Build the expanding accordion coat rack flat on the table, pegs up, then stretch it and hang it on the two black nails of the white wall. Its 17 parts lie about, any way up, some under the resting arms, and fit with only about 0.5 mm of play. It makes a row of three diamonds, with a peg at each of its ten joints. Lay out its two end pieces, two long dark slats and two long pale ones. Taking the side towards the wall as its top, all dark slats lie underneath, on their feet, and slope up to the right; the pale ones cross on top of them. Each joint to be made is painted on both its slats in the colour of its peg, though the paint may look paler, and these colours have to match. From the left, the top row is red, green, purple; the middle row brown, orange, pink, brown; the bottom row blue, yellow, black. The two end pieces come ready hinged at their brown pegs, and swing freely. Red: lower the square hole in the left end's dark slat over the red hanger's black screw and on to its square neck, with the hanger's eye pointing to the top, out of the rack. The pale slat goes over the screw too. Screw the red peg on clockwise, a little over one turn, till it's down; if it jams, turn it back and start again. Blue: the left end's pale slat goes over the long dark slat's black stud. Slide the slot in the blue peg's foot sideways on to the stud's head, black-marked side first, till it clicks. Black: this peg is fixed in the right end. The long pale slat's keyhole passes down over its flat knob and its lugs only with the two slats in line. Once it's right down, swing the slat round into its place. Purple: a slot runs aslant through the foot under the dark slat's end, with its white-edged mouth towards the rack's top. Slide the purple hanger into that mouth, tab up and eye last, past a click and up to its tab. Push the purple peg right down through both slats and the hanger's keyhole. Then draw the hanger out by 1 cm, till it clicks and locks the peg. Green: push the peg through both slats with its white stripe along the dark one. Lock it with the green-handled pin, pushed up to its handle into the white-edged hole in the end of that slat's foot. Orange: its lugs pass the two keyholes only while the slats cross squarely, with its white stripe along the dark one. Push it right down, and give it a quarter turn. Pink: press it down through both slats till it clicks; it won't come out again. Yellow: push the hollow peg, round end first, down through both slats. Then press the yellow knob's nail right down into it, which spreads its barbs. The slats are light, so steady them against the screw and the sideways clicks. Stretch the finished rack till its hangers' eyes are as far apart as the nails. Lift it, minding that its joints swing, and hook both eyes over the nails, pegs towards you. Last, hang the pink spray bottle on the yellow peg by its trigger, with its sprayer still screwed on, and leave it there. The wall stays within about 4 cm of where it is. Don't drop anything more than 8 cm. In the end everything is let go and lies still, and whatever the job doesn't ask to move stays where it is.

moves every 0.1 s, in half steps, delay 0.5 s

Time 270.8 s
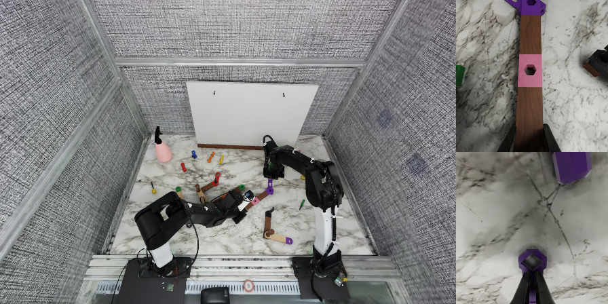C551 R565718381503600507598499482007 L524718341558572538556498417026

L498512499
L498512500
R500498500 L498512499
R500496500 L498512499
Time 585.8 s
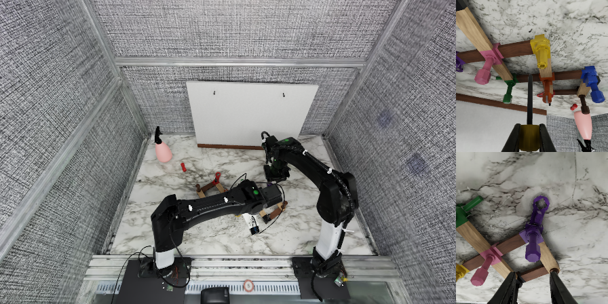C551 R560693362502600496600498506035 L519684336485587547407504463019

L484502496500500506490
L493498498
hold
hold
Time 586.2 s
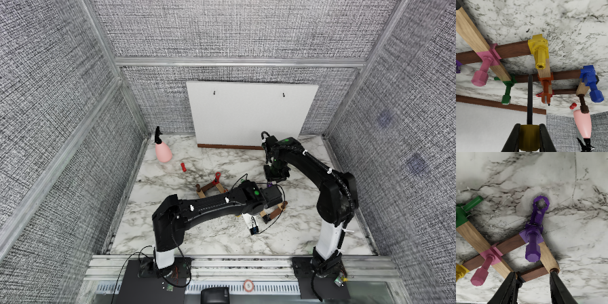C551 R560693362502600496600498506035 L518685336482587547407500463019

L502496500
hold
hold
hold
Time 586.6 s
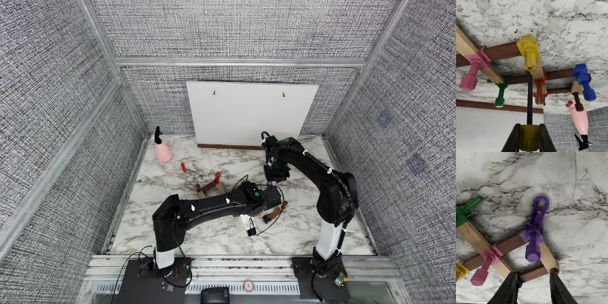C551 R560693362502600496600498506035 L516686335479586546407497463019

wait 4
L502500501
L503504503
L505508503
L505510503
L505508503
L503506503
L503506503
L502506501
L502504501
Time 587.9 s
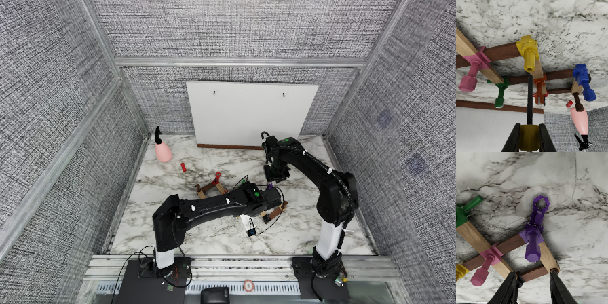C551 R560693362502600496600498506035 L516686335479586546407497463019

L500504502
hold
hold
hold
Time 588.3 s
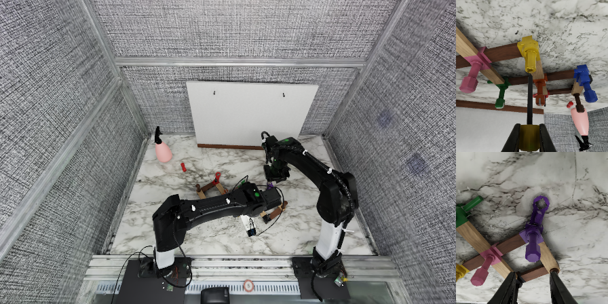C551 R560693362502600496600498506035 L516687335479586547407497463019

hold
L500504500
L500506500
L500508500
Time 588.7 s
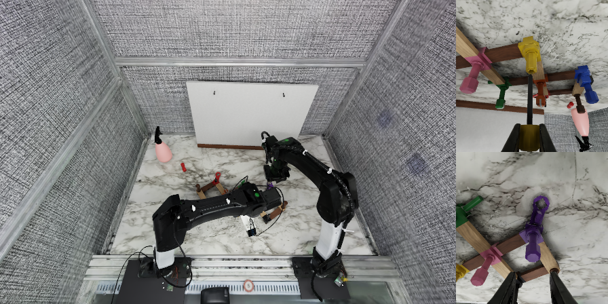C551 R560693362502600496600498506035 L516687335480586547407498463019

L498510500
L500512500
L500514500
L502512501
L502514501
L502510501
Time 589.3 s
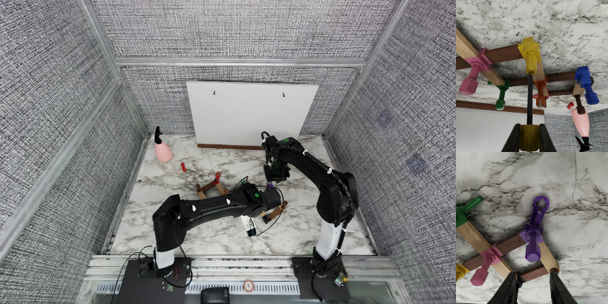C551 R560693362502600496600498506035 L516688335479586547407498463019

L502506501
hold
hold
hold
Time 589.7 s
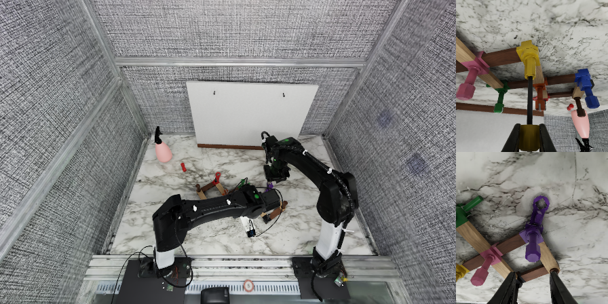C551 R560693362502600496600498506035 L516690335479586547407497464019

hold
L502514500
L502524500
L500534500
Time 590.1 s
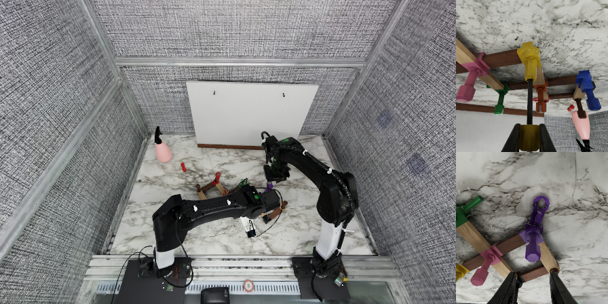C551 R560693362502600496600498506035 L516690335480586547407498464019

L500538502
L502540501
L505540503
L504530501
L504528501
L504526501
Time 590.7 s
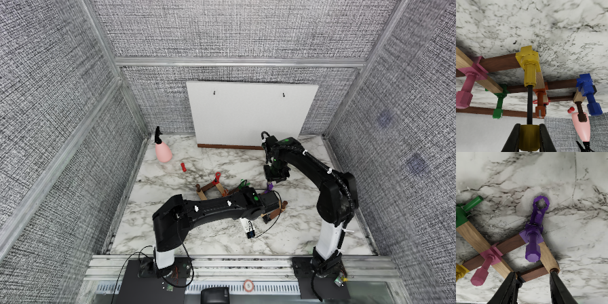C551 R560693362502600496600498506035 L516694335480586547407498464019

L502526501
L502526501
L502524501
L502524501
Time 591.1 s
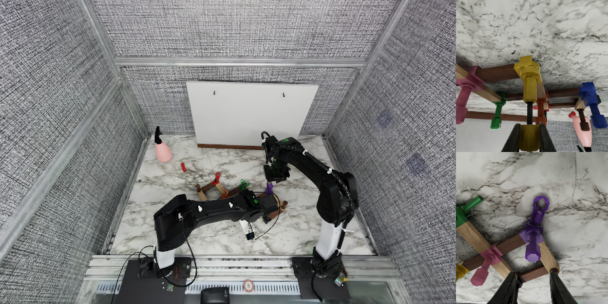C551 R560693362502600496600498506035 L516698335480586547407498464019

L502524501
L502520501
L502516500
L502514500
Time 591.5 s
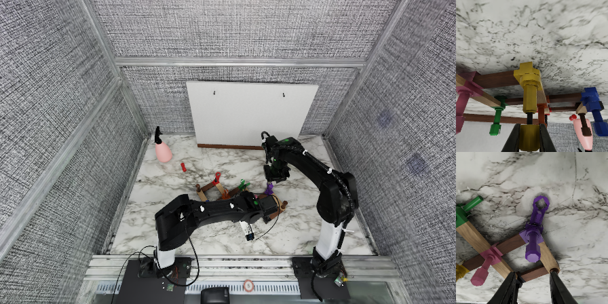C551 R560693362502600496600498506035 L516701335480586547407498464019

L502514500
L500514502
L502514500
L502512500
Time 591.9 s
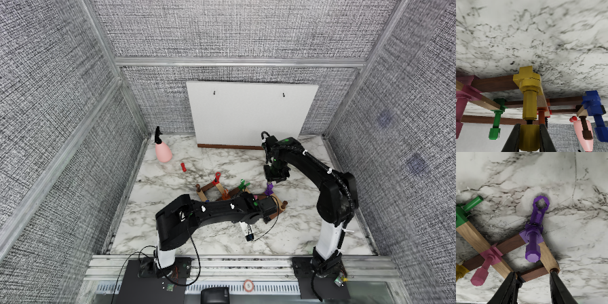C551 R560693362502600496600498506035 L516702335480586547407498464019

L502510500
L500506500
L502506500
L500506500
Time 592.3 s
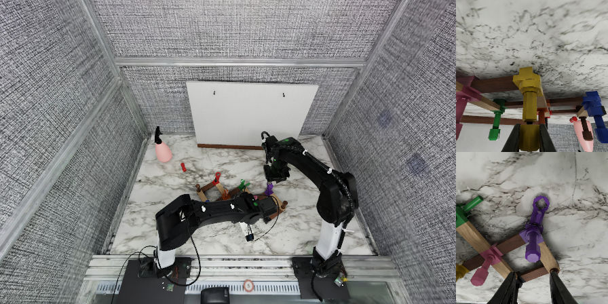C551 R560693362502600496600498506035 L516703335480586547407498464019

L500506498
L500506498
L500506498
L500506498
L500506498
L500506498
L500506498
L500506498498500500526
L500506500498500500526
L500502498498500500518
L498488499
L498480500
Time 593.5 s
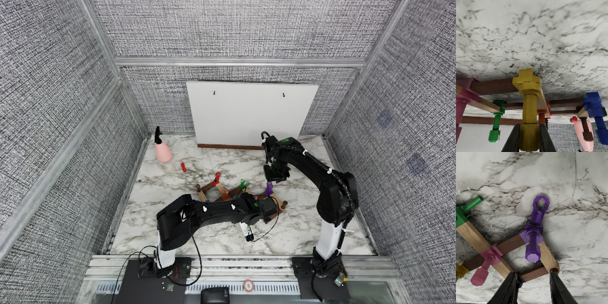C551 R560693362502600496600498506035 L516703335480586547407498464019

L498482500
L498482500
L498482500
L502456493
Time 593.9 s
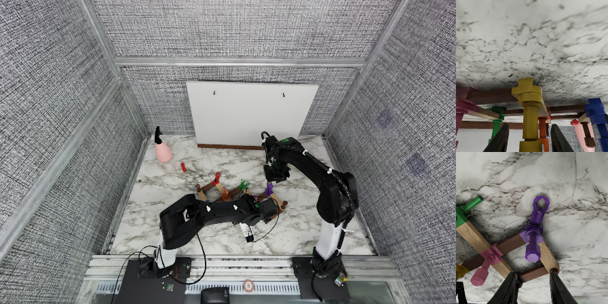C551 R560693362502600496600498506035 L516707335479586546407496464043

L505434486
L505424486501494496500
L497426488502486491500
L479452497503474487500
L465472509504466483500
L460486521507458480500
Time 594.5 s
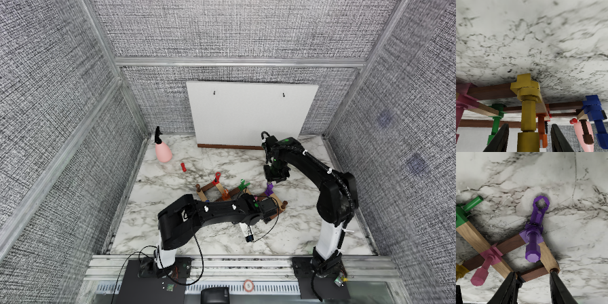C551 R560693362502600496600498506035 L516703335479586546407497464043

L456496530507454478500
L458502531508454475500
L463504532510454473500
L469502533510454468500
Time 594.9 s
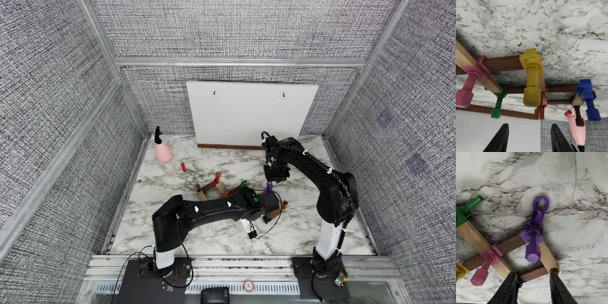C551 R560693362502600496600498506035 L515692335482587547410505456043

L474500536512454468500
L475502538514454467500
L475502538514454467500
L475502538514454467500
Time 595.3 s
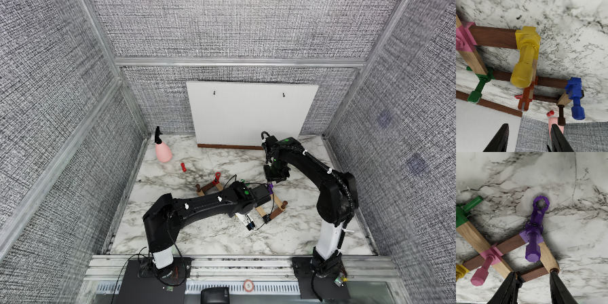C551 R560693362502600496600498506035 L507691340479587545424514437043

L475500539514454465500
L475500539514454465500
L475502539514454467500
L477502539516454467500
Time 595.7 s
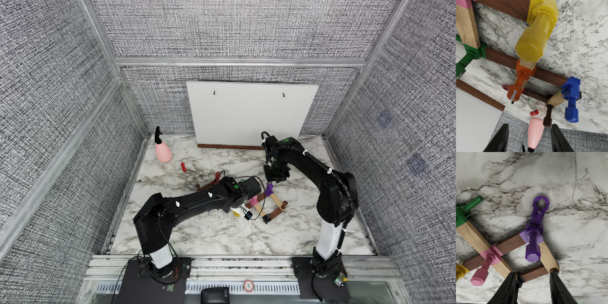C551 R560693362502600496600498506035 L500690345480587545443527423043

L477502541516454467500
L476502541518454466500
L476500543518454466500
L476500543518454466500
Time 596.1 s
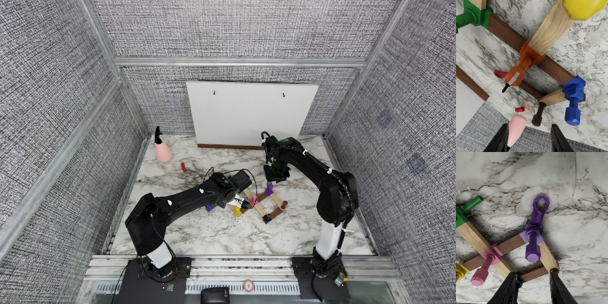C551 R560693362502600496600498506035 L493690349481588545463536414043

L477500545518454466500
L477500545520454466500
L477498545520454466500
L477498545522456465500
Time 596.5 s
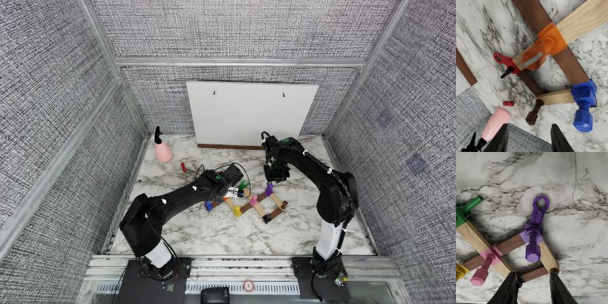C551 R560693362502600496600498506035 L487690354482587546489544411043

L475496548522456465500
L475496546522456465500
L475496548522454465500
L476496550524454465500
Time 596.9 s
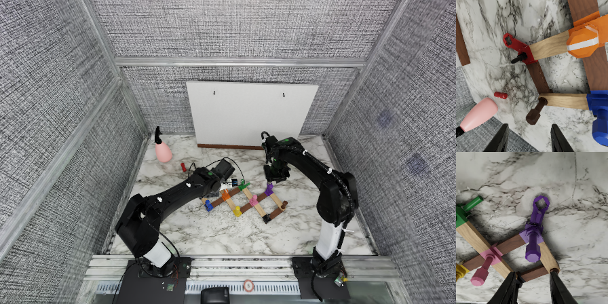C551 R560693362502600496600498506035 L480691359482586547518550415043

L476496550524454465500
L474498550525456467500
L474500550525456467500
L474504550525456467500
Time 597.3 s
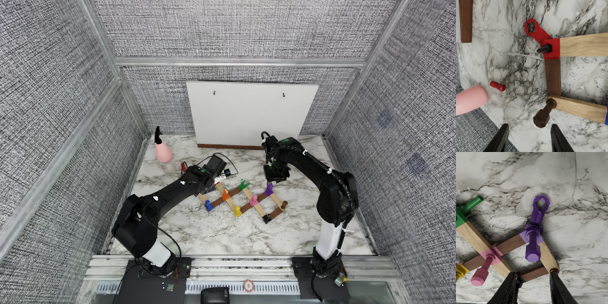C551 R560693362502600496600498506035 L473691364483585550543552426043

L474508550526456466500
L474512552526456466500
L472518553526456466500
L473520554527456468500
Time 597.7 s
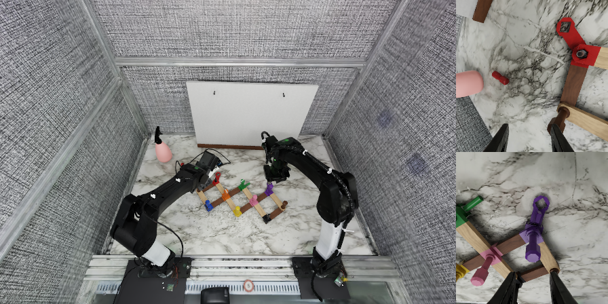C551 R560693362502600496600498506035 L467691370483583553565550443043

L473526554525456469500
R501522498 L475532554525456469500
R501544496500504500500 L475532554525456469500
R501556496 L474534552527456468500
